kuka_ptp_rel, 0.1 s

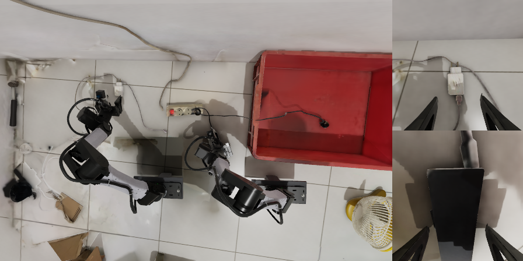R joints 62 130 50 -6 6 42, 158 5 21, 11 2 -99, 34 -94 2, 81. L joints 42 137 63 22 33 34, 413 507 81, 75 -6 -66, -7 -100 1, 62. Camera 349 -30 1201, -8 12 -99, 0 -99 -12

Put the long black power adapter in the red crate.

R: PTP_REL {A1 -0.03, A2 0.10, A3 -0.06, A4 0.15, A5 0.00, A6 -0.03}
R: GRIP(82.0)
L: GRIP(61.1)
